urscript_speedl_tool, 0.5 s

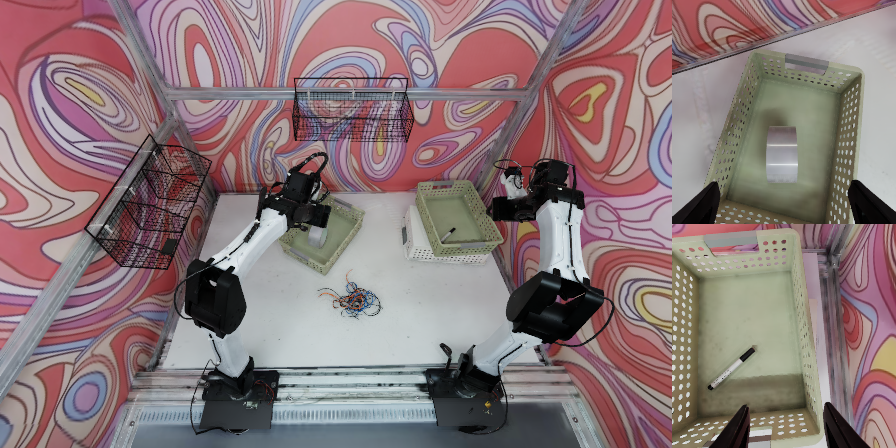R 486 620 547, 0 81 59, 100 1 0, 49. L -70 666 583, 21 75 63, 95 1 -33, 84. Camera 879, 0 78 63, 100 0 0

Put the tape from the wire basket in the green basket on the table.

speedl(in_tool([0.000, 0.000, 0.000, 0.00, 0.00, 0.00]), a=5) # right
rq_move(115) # right
speedl(in_tool([0.001, -0.001, -0.002, 0.01, 0.00, 0.01]), a=5) # left
rq_move(16) # left
